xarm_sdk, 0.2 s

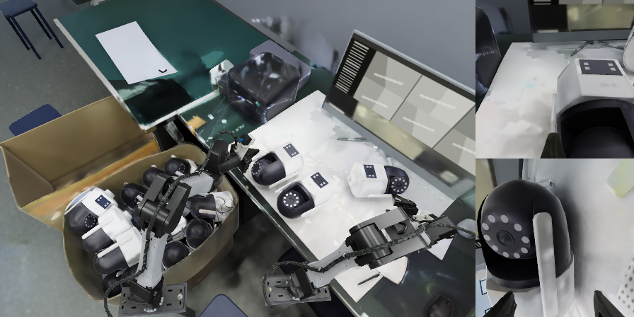R 235 -606 77, 87 -11 -48, -47 9 -88, 67. L 462 -146 130, 47 -86 -22, -88 -48 1, 0. Camera -126 -44 981, 55 -3 -83, -7 -100 -1
right.set_servo_cartesian([234.6, -606.0, 76.9, -118.8, 1.6, -98.3])
right.set_gripper_position(610)
left.set_servo_cartesian([461.9, -145.5, 130.2, 177.6, -77.2, -59.0])
left.set_gripper_position(0)

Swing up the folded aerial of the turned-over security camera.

right.set_servo_cartesian([239.6, -632.1, 87.7, -109.9, -0.2, -94.0])
right.set_gripper_position(621)
left.set_servo_cartesian([462.1, -145.4, 130.4, 177.9, -77.1, -59.3])
